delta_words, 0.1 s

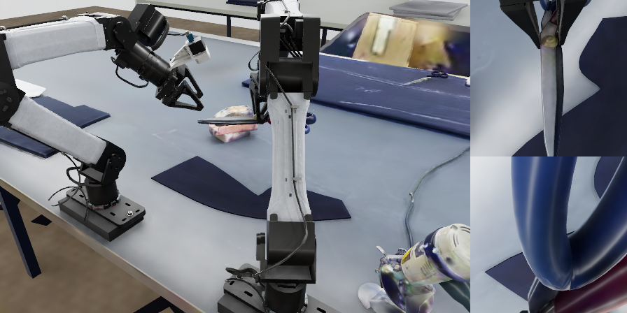R 58 367 832, -20 98 -2, 17 2 -99, 25. L -86 316 815, 75 65 13, 8 11 -99, 60. Camera 535, 0 50 87, 100 0 0

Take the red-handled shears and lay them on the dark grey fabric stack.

R right 0 close 25 L right 6 up 5 near 2 cw 1 tipright 2 close 1
